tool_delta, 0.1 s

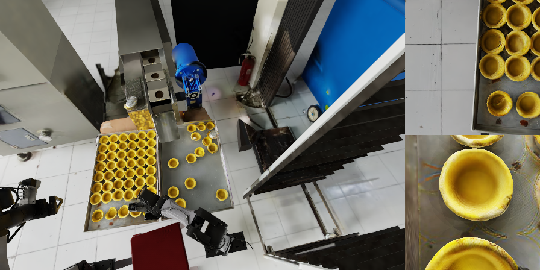R -283 1007 130, -52 85 -3, -6 -1 100, 60. L -626 769 122, -10 90 43, 98 1 21, 92. Camera 1062, 0 87 50, 100 0 0

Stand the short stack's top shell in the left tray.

R490502516500496503497 L500500500500500500500
